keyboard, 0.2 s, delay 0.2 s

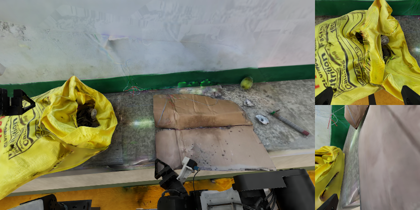R 10 673 139, -42 41 81, 45 87 -20, 83. L -419 375 245, -2 88 48, 100 -1 6, 95. Camera 692, -1 84 54, 100 2 0

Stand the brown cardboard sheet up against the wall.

-
